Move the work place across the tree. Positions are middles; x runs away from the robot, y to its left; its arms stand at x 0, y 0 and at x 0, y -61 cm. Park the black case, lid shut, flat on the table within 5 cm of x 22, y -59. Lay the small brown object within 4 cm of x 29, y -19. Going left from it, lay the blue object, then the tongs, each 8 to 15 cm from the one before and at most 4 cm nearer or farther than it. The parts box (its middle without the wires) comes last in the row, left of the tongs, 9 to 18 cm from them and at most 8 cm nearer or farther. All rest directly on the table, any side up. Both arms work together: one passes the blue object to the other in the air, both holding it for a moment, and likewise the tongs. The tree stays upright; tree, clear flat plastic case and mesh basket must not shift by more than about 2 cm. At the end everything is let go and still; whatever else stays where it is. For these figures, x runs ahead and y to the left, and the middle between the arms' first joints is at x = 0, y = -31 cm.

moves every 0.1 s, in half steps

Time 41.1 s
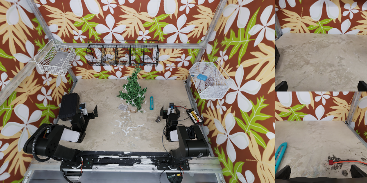C550 R559696376518520596598493483092 L407694377500515599600499500091

R515504495492498502500 L477492497486500501487
R530506489487494505500 L456486493472502502487
R552510483477490507500 L422470490451502502474
R559516479468484511500 L410478489431506504480
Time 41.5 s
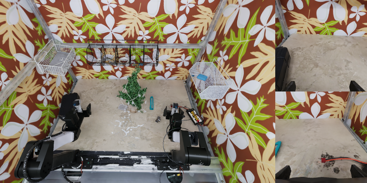C550 R567695374519525595598495481092 L397684378496521598600500504064

R555526480459478511500 L407522477408508507474
R549534481455472512500 L412564461393510506483
R543544483455470512500 L412584451390506511478
R541546483455468512500 L415582447397504514486
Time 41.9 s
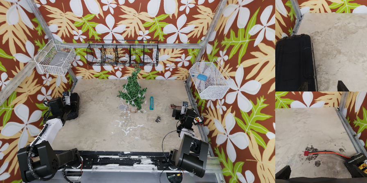C550 R581697372514541590599496486092 L378684378491558581600507506033

R543544491459468509500 L413572447404502518481
R546540496462470506500 L401560448409498525488
R548536504468470503500 L392548452414494531484
R551534508471472500500 L386540453417492534490
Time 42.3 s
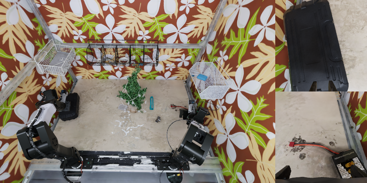C550 R593702373506556582600496496092 L363692376482585550598520502010

R551532510475476499500 L390536454429494531493
R550528512477478499500 L394532455440494527500
R540526514482482500500 L407530458459496519496
R534526517484486501500 L414528469474498512500
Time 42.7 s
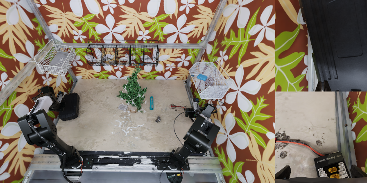C550 R604706376502564577600494503092 L347698372471592526595531499000

R521524514488490503500 L430520480485500507500
R517520513491492504500 L443514492491502506500
R508512507493494504500 L463502500497504505500
R505506503497496503500 L477494505499502506500
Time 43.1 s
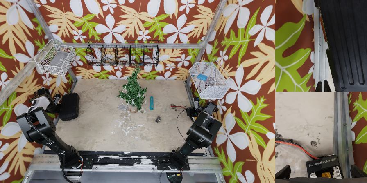C550 R607708378500567574600494505092 L341702369470593521595531497000

R500502498497496503500 L483490506
R500502498 L487490505
R500502498 L486490503
L486490503
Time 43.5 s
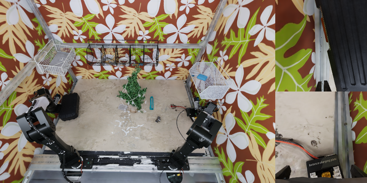C550 R606709378500568574600494506092 L340702370470593521595532497000

L486490503
L486490503
L486490503
R496502499 L488494503
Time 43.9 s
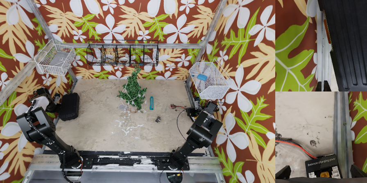C550 R607708378499568573600494506092 L339701370468592522594533497000

R496502499 L493498497
R496502501 L495502497
L497502497
L497502497
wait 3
R511512504502502500500 L493520497
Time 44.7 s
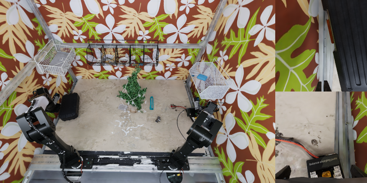C550 R606709378498569573600496507092 L338701370468592522594534497000

R524528507 L487540497
R524536507 L485554495
R518536506 L488566492
R510526508505502495500 L495568495
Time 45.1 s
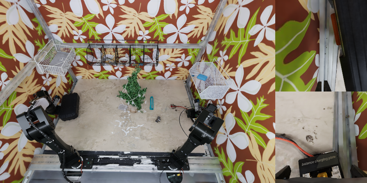C550 R609716378498569572600497506092 L336708369467592520594534497000

R506526507505500495500 L498562500
R500532502 L507542525500516500500
R497538497 L516524546498528502500
R495526497 L527512570495548505514
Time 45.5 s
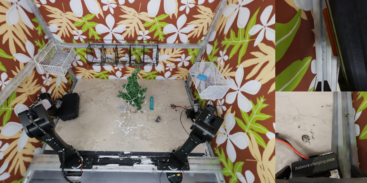C550 R610720379498569573600496506092 L335714371467593520593535491001

R495516497 L535500589493564506506
R498506498502500498460 L548500592491576504505
R495506497502500500460 L563512583484582499500
R495508495500502500460 L568518561478584494512
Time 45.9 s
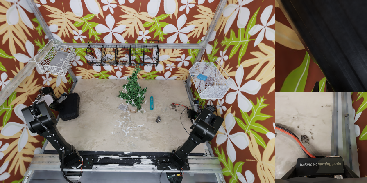C550 R610720379499568573600495506067 L334711385466590527583543463008

R494510493500502500460 L581528552476588491510
R494510493498502500460 L597534545474592485520
R494510493498502500460 L612538535471594480516
R461496482 L624544525468594476528
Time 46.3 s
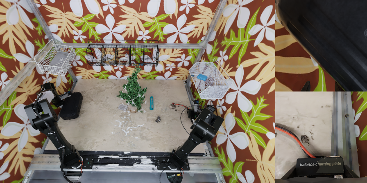C550 R610720379499567574600495506067 L336708396470590532560544433034

R428484470 L634550512466594473520
R407482458497508503490 L646556502461594471530
R400482462498510500490 L653562496459594472521
R414488469502518498490 L665564489457590472528
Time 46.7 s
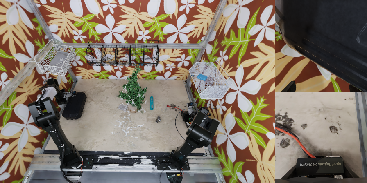C550 R595720373497570572600497507067 L344706403479592534527539412073

R429492472503524495490 L677568485455586473518
R462496484505522495490 L689568474455570471513
R491498494503520497490 L695566465457554470505
R510496500503516497525 L694558450461526470500
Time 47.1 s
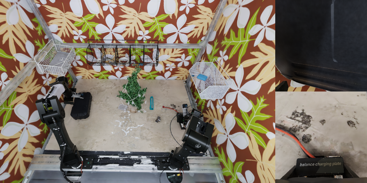C550 R587720370501569572600497501068 L363708406489595527498527404090

R510496498503512497525 L686548442463502471500
R508496498503510497522 L678548425463480471500
R503498497502508498500 L675548410461464471500
R504468489502508498500 L639548434466466473500
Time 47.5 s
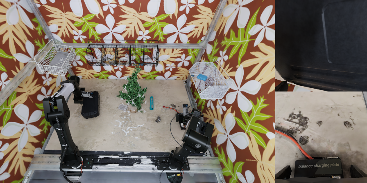C550 R587719371503569573600497499090 L381708406490596524505525403090

R503434483502506498500 L600548462468474474500
R489400478498512498500 L548552506473486477500
R479382476494518501500 L513554542479496480500
R448418468483538508500 L507552550484502483500
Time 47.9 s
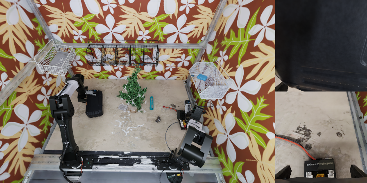C550 R586702370507566575600494496090 L384712412492598518514519403090

R417466458471554516500 L506538548490504484500
R401506449460570523500 L515514521495506485500
R413512445458584521500 L522504499495504487500
R430504448460590515500 L527506482491504488500
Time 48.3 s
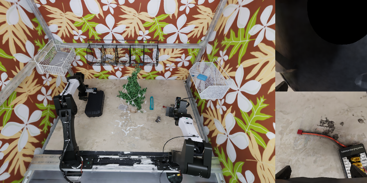C550 R564699367512579561597503478090 L382714419493598519513519403090

R440502447464590512500 L525508482492502490500
R444518449459580511490 L525508482492502490500
R446528448457570511490 L523508485494502489500
R443538453457552511483 L523508485494502489500
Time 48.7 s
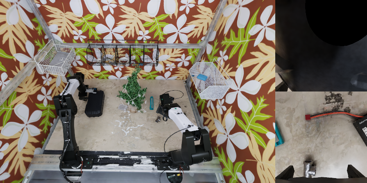C550 R549702364518591538587504450079 L382714418494598518513519403090

R438544458458538515488 L523508485494502489500
R447540462464526514487 L525508484494502489500
R453534469470518514492 L523508485494502489500
R472516475481512508500 L523508485492502490500
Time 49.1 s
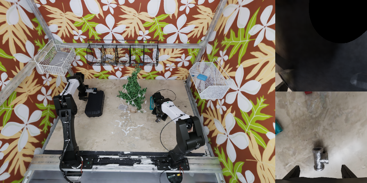C550 R540708361512597520581502441063 L382714418494598518513519403090

R488506482488508503500 L523508485492502491500
R499498486495506497500 L523506485494502491500
R504496489497504497500 L522506487494502491500
R504498489497504495500 L520508488494502491500
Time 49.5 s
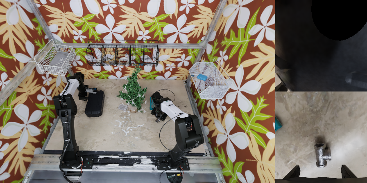C550 R538709361510598517580502440063 L383714418495598518513518402090

R504498489499504494500 L522508487494502491500
R506496491499504494500 L522506487494502491500
R506498491499502494500 L522506487494502491500
R506498491499502494500 L522506487494502491500
R506498491499502494500 L522506487494502491500
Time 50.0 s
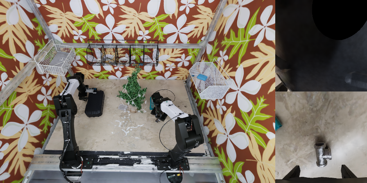C550 R538709360510598517580502440063 L383715418495598517513518402090

R506498491498502492500 L522508487494502491500
R507498492498502492500 L518506488494502493500
R507496492498502492500 L514506491495502495500
R509496492498502492500 L514506491497502495500
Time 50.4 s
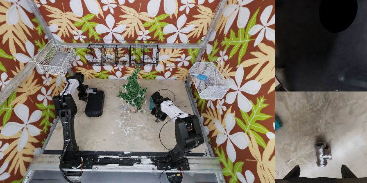C550 R538709360510598516580502440063 L383715417496599517513517402090

R509498492498502492500 L513506493497502495500
R508498490498502492500 L513506493
R508498490498502492500 L513506493
R508498490498502492500 L513506493
R508498490498502492500 L513506493
R508498490498502492500 L513506493
R509498492499502494500 L513506493
R509498496501502494500 L513506493
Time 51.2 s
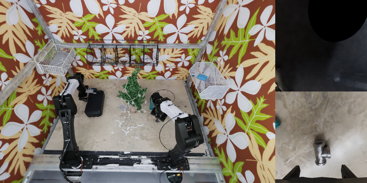C550 R538709360511598515580501439063 L383715417497599516513516402090

R508498498 L511504496
R506498499 L508498498
R505498497 L506496501
R503498497 L504496501
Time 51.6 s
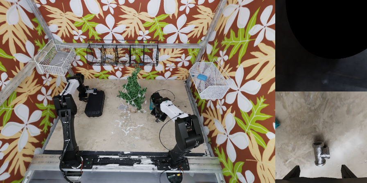C550 R538709360512598516579500439063 L384716416499599515513515402090

R504498499 L504496501
R503498497 L504496501
R506498499 L504496501
R506498499 L504496501
R506498499 L504496501
R506498499 L504496501
R505498497 L504496501
R505498497 L502496502
R503498497 L502496502
R503498497 L502496502
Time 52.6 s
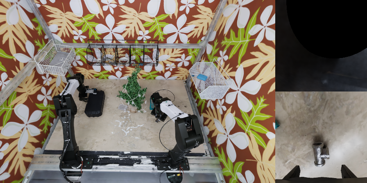C550 R539709360512598516579500439063 L384716416499599515513515402090

L502496502
R503520497 L498496529512518508500
R505540497500498500500 L494496557523536513500
R507560496500496500500 L507496570528554517500
R508568500502494500500 L518496576529564520500
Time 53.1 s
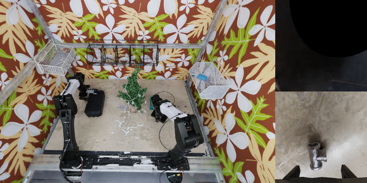C550 R539714358513598515580499439063 L386715420499598521496521402090

R504560507502492502500 L531500569525572523500
R501550512504494501500 L542504563521574524500
R499534516504496501500 L535506529508556519500
R501526514 L522510497496536511500
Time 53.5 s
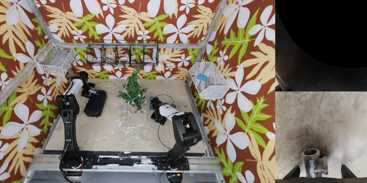C550 R539720358513598515581499441063 L393714427500596530465528411090

R502524508 L517514454481520506500
R503524503 L519516418470514504500
R504526501 L533516376462516506500
R504526501 L546514351458516505500
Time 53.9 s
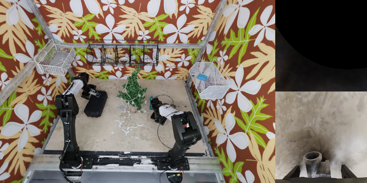C550 R539722359512598516581500441063 L396714419502597524459523411091

R504526499498498500460 L555510337458518505500
R505526497498498500460 L550512330456518505500
R500526500498498502460 L540510332460514506500
R498526498499496504469 L532508334465512508500
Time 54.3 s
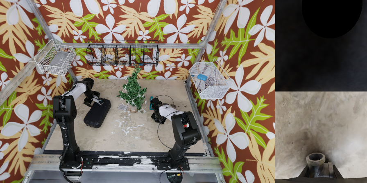C550 R540722358515598516580498441033 L407715398503599510452510413091

R496526499499496504469 L531504338473508508500
R496526499497496505469 L529502340479506507500
R499490494497498505490 L529498349487502507500
R500456492 L530494361493500508500
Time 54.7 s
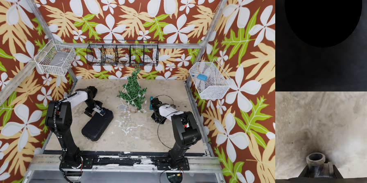C550 R540721358515598516581497441033 L415716373503600501447502415091

R502418481501488504490 L523492387495498507500
R501380475505478505490 L518494410497496507500
R500384463509456504490 L480496465497480507500
R499410447509440502490 L449498509497464505500
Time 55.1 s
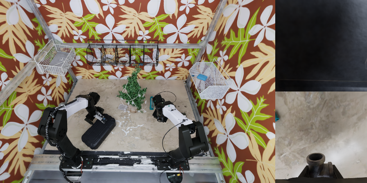C550 R540705355511597523587502450033 L419715360503600500448501414091

R496440433504426499490 L448498523499468504500
R493458428503418497490 L458498521499478506500
R491462430503414497490 L476496513501490506500
R488462433508412498490 L482496512501494506500
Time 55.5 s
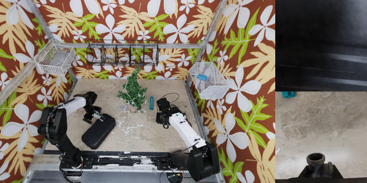C550 R540696345503595530599502484033 L415715362503600499457500410091

R486460435508410498490 L482496512501494506500
R486462435510408498490 L482496512501496506500
R486468446508418498490 L482496512501496506500
R486476452504428499490 L482496512501496506500
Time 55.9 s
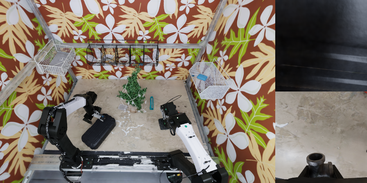C550 R540689335493593536597499522033 L415715362503600498457500410091

R486490470500450502490 L482496512501496506500
R485496485500468502490 L482496512503496505500
R485496497503480505490 L482496512504496507500
R486494503503488505490 L482498510501496506500
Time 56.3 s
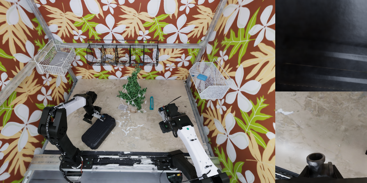C550 R540688332490594533593497536033 L415715362503600498457500410091

R489494504504492507490 L482498510501496506500
R487494505504492507490 L482498510501496506500
R487494507504494507490 L482498510501496506500
R489494506506494507490 L482498510501496506500
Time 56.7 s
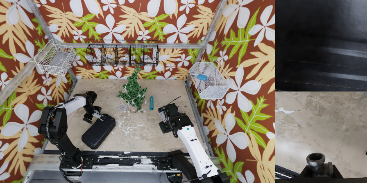C550 R540688332490594532593498537033 L415715362503600498458500409091

R489494506506494507490 L483498508501496506500
R489494506506494507490 L487500505501498506500
R489494506504494507490 L487500505501498506500
R489496506504494507490 L487500505501498506500
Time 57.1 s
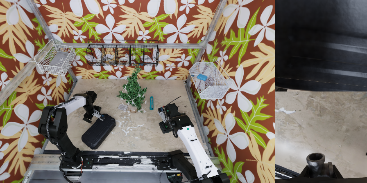C550 R540688332489594532592498538033 L415715363503600498458500409091

R490496508503496505490 L487500505501498506500
R491496508505496505490 L487500505501498506500
R491496508505498505490 L487500505501498506500
R491496508505498505490 L491498504
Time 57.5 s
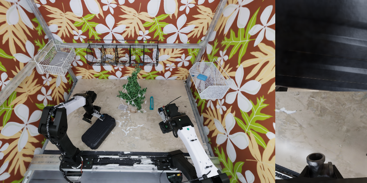C550 R540688332488594532592498538033 L413715363501600499458499409091

R491496508503498505490 L495498503
R491496508503498505490
R491496508503498505490
R491496508503498503490
R491496508503498503490
R493496508
R494496509
R494496509 L485502479498498492500
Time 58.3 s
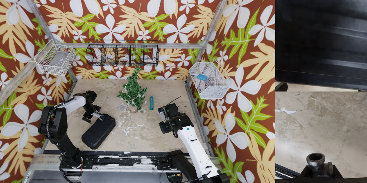C550 R539688332488594532592499538033 L413715363500600499459499409091

R493496508 L471502459495494485500
R493496508505498503490 L454504428490490473491
R493496508505498503490 L454498410491490465491
R496496509 L493494408494490460493
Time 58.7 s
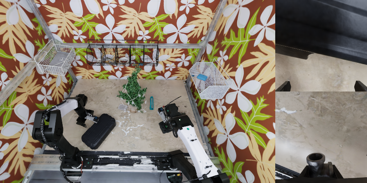C550 R539688332488594532592499538033 L403716353510599494470497405082

R496496509 L534496409496490462500
R493496508505498503490 L581498419496486464500
R493496508505498503490 L607500426497480468500
R493496508505498503490 L627498444500466471500
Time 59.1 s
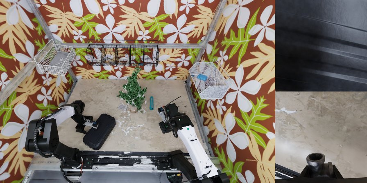C550 R539688332488594532592499538033 L410717341521597493476498403080

R493496508505498503490 L644498449500450471500
R493496508505498503490 L650496466501444475500
R494496509 L655494479503444475500
R496496509 L656494493501452477500
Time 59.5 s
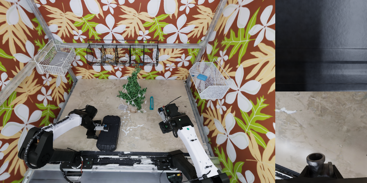C550 R539688332488594532592499538033 L430717333526597497495499400080

R496496509 L654494502500458480500
R493496508505498503490 L655494516503472483500
R493496508505498503490 L658492530505482485500
R493496508505498503490 L662486541508492482500
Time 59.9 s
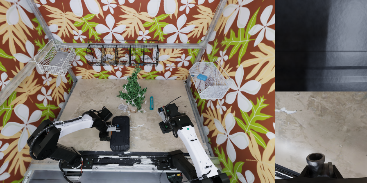C550 R539688332488594532592499538033 L448719330525597496504494400080

R493496508 L665482545512500481500
R493496508505498503490 L645482539512504481500
R496496509 L627482532512506481500
R464492504505486505490 L563460519511504483500
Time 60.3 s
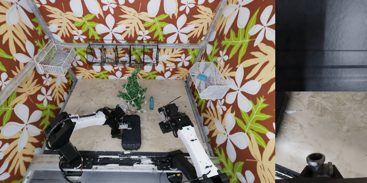C550 R539688331488594532592499539033 L468718335527596496502496400080

R430490499505472505490 L514438509509502484500
R382486494508454507490 L463404498507500486500
R358482494508448507490 L432374490507502486500
R343480503510450508490 L405376494509492484500
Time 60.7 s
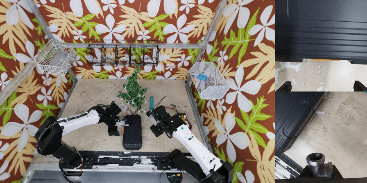C550 R521688327478594526576500565033 L462705336532595501506500400080

R339482512510454508490 L394394494509484484500
R339494522510462508490 L386424504510470479500
R336498529510466508490 L381450507510462478500
R334504535510470508490 L381464515511454473504
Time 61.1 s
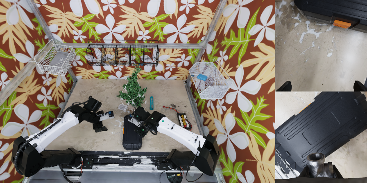C550 R497691326473595517557501582033 L441691340538591517530505405081

R330510538508472509490 L388462522516454470500
R336518547506476507490 L395458526520454467505
R344526556505478503490 L400456530522456469500
R360540571502482498490 L402456531524456468500
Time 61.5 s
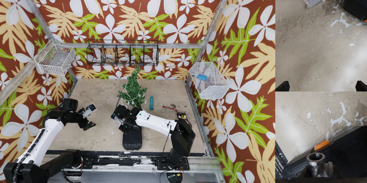C550 R473696333473595513546501589033 L419685345540583538563506422086

R374552580501484494490 L405456533526456468500
R390564589497488488490 L405454535528458467500
R405572594494492483490 L406450538530458469500
R434576573495494485490 L422452539529466473500
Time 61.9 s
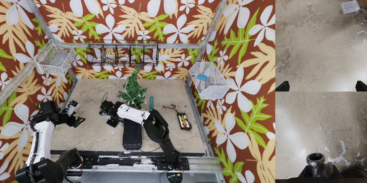C550 R452707348477597511541500591033 L399680349535575557586500448086

R465582555495498487490 L437452542528474480504
R493570526496498489490 L469456535526490488500
R496556517496498493490 L490460529523500495500
R494540511 L503466522520506500500
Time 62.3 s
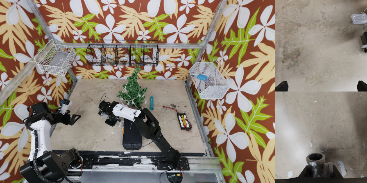C550 R449718352483598507541500591033 L393678352534570563590495457089

R494532511 L504472520518506500500
R494526511 L502474518519504502500
R496526511 L501474516517504503500
R500528508502498500535 L501476516517504503500
